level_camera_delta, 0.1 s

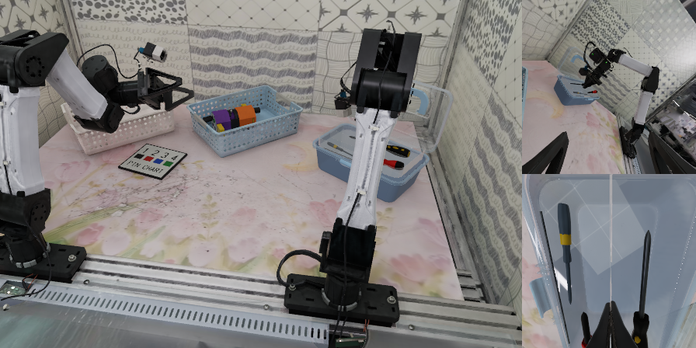R 270 536 865, -7 100 5, 69 2 72, 2. L -184 397 885, 99 -13 -7, -13 -67 -73, 85. Camera 638, 0 59 81, 100 0 0

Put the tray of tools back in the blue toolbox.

R501500501500500499498 L500500500500500500501
